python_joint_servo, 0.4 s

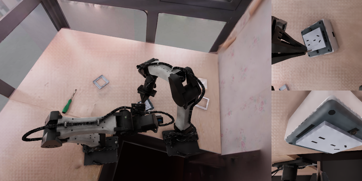R joints 26 108 76 -78 -30 53, 200 -39 85, -49 31 -81, -53 -84 0, 5. L joints -88 67 53 -55 -33 16, 101 -15 161, 56 -29 -78, -81 4 -59, 94. Camera -142 23 865, 48 -3 -88, -10 -99 -2
right.servo_j([0.457, 1.882, 1.324, -1.369, -0.517, 0.926])
right.gripper.move(0.005)
left.servo_j([-1.536, 1.176, 0.930, -0.952, -0.578, 0.286])
left.gripper.move(0.094)

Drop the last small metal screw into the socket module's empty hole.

right.servo_j([0.479, 1.903, 1.282, -1.296, -0.522, 0.948])
right.gripper.move(0.000)
